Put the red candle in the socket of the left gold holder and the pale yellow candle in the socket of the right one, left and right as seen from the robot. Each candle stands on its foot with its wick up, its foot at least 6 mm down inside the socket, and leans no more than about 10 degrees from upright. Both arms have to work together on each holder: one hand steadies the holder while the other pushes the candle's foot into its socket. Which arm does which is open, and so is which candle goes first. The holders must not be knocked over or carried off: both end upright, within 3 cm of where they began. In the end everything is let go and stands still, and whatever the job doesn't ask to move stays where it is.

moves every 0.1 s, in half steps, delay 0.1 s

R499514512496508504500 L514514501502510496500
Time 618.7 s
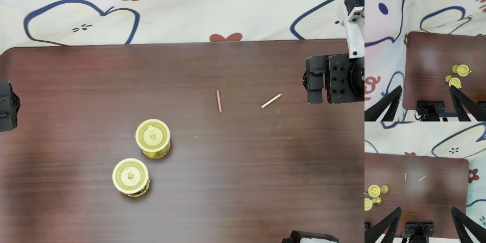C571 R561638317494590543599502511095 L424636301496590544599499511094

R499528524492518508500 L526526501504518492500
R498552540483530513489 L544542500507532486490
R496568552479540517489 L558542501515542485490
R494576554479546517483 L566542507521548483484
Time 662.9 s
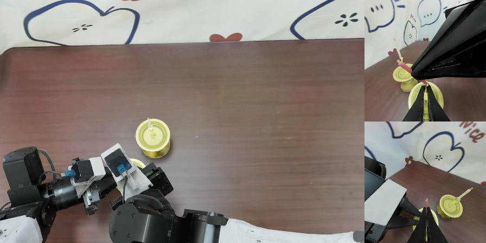C571 R471672290446543572580500560003 L474685286591519536537499407008

R500508498
R500508498
R500508498
R500508498
R500508498
R500506498
R500506498
R500506498
R500506498
R500504498
R500504498
R502504498
R502504498
R502504498
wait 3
R500502500
R500502502
R498502504
R496502504
R496502504
R496502502
R496502502
R496502502
R496502502
R496502500
R494502500
R494502500
R498502498510498506498
R502502496519498513498
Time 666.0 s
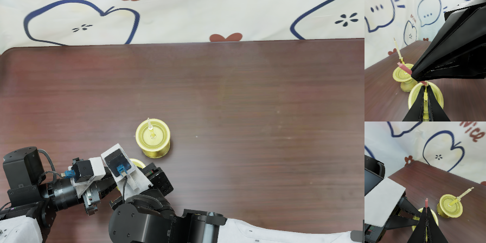C571 R471672290447543573580499560003 L474685286591519536537499407008

R504502496529498521498
R508502496533500524498
R508504494535502524498
R508504492537502524498
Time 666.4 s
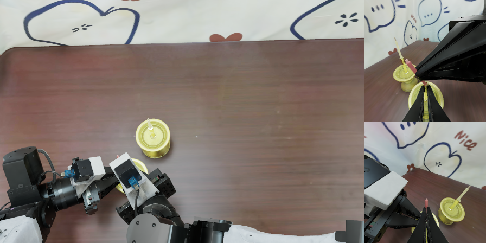C571 R472672289441527576580501561003 L474685287591519536537499407008

R508506492535502522498
R508504492533502522498
R506504494527500515498
R504504496518500505498
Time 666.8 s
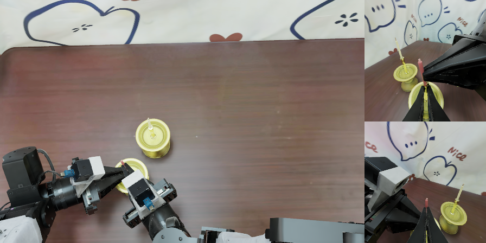C571 R473673288440505580580502560003 L474685287591519536537499407008

R504504498510500496498
R502506498504500492498
R502508498502500492498
R502508500500502494498
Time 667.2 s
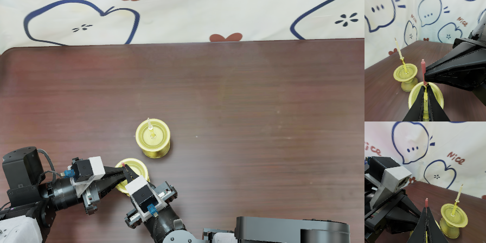C571 R473673288439499579579501561003 L474685287591519536537499407008

R502508500
R502508500
R504508500
R502506500500502496532 L500500498498500500526
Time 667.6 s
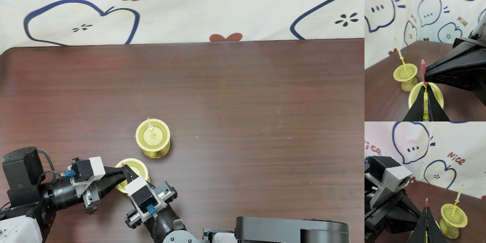C571 R473673288439499579579500561003 L474685287591519536537499407008

R502506500500502498532 L500500498498500500526
R502502502500502500522 L500498500500500500517
R494488498500498506500 L500492500
R494486498500498506500 L502490500
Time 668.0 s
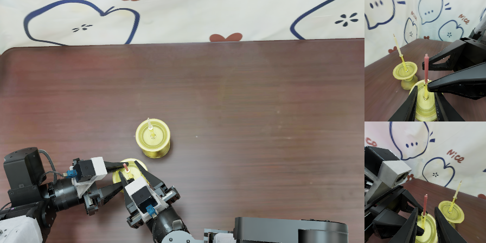C571 R474676288441502581580496559033 L473686287591522537538499407033

R494488498500498506500 L502490500
R507480482498498504500 L484486491500494500500
R518474465494498502500 L469482485498486504500
R530466453492498502500 L457474476498478510500
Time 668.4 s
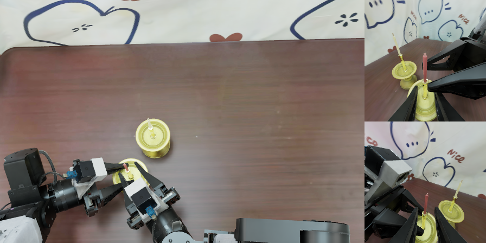C571 R474676286440504580579495561033 L473686286590521537538498408033

R536460460492504506500 L455480476493476514500
R539460474492510508500 L461496468487478515500
R535468488492512508500 L473510469481484511500
R532470493492512510500 L479514469481486513500
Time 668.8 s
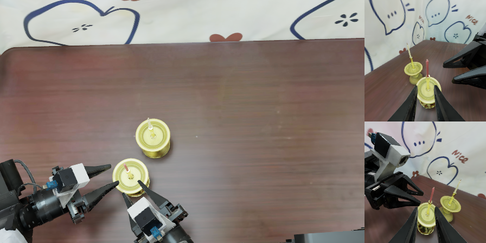C571 R477673277436509576576493565033 L466680284585522548549503413033

R528470497494512510500 L481514471483488515500
R524468497493512512500 L481512475487488517500
R520462497495512516500 L481514479487488517500
R518458499495512518500 L483516479485490517500
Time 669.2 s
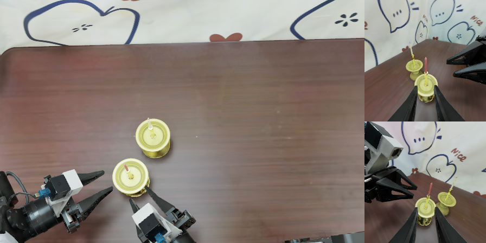C571 R480673275437514576576490564033 L464678281582524553554501416033

R516454499495512520500 L483516479485490517500
R514450499493512522500 L481514479485490517500
R508448500493510526500 L485516481485494515500
R504450504495510526500 L491520484485498513500
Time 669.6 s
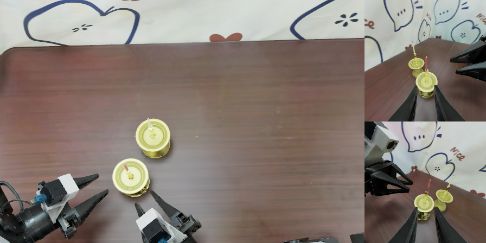C571 R483673273438516577576487564033 L462677279578526557559502419033

R502452508495510526500 L497522486485500511500
R500452508495510526500 L495522488487500511500
R500450508495510528500 L494522490487500511500
R498446508495510530500 L492522492485500511500
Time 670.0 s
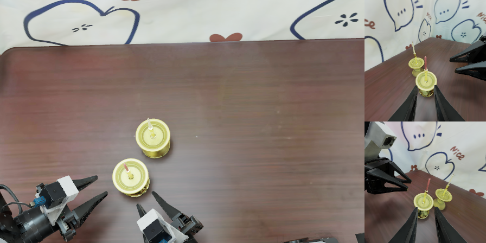C571 R483673273438517577576487564033 L462677278577527557559502419033

R498450506495508528500 L494520494487500511500
R498464504497506522500 L494516496492500508500
R498480502497504514500 L496512496494500506500
R498492502500502506500 L498506498
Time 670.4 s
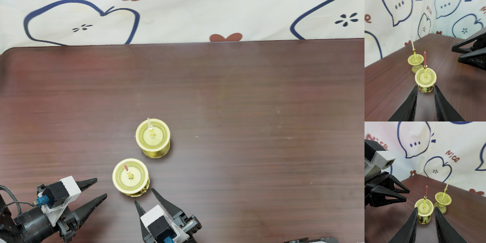C571 R483668274440512579579496561033 L461679277576533556559501419033

hold
hold
R498504500
R498506500
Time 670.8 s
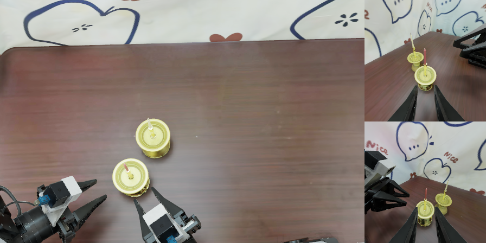C571 R483666274440510580580499560033 L461679277576535555559501419033

R500506500
R500504500
hold
hold
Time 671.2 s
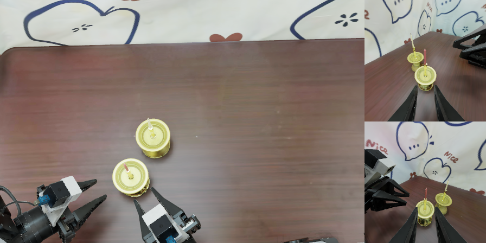C571 R483667274440510580580499560033 L461679277576535555559501419033

hold
hold
hold
hold
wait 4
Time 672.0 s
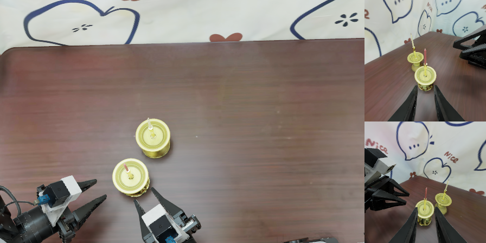C571 R483667274440510580580498560033 L461679277576535555559500419033

hold
hold
hold
hold
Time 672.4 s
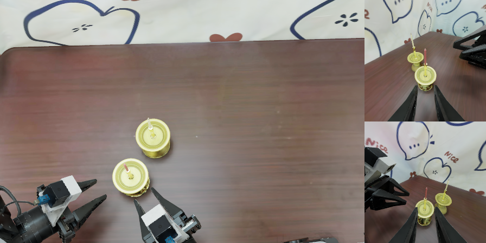C571 R483667274440511579580498560033 L461679277576535555559500419033

done
